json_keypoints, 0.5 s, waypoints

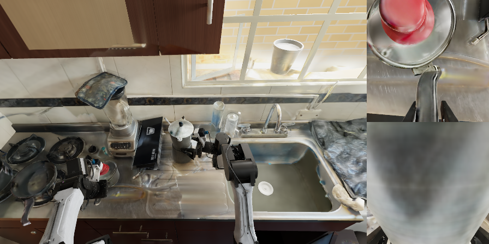R 475 -37 293, 24 97 1, 97 -24 -4, 93. L 228 309 289, 40 3 -91, 10 -99 1, 29. Camera -116 -62 1043, 70 4 -71, 2 -100 -3
{"right": {"points": [445.3, -153.4, 291.4, 419.8, -23.2, 295.0, 529.6, -50.9, 290.3]}, "left": {"points": [179.7, 305.1, 398.8, 230.7, 284.4, 289.5, 225.7, 332.8, 288.8]}}

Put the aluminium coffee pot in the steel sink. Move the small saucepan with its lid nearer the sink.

{"right": {"points": [444.7, -153.2, 323.5, 439.8, -28.1, 327.3, 509.6, -46.0, 325.9]}, "left": {"points": [183.4, 305.9, 421.8, 239.0, 300.8, 315.1, 237.3, 320.8, 315.2]}}
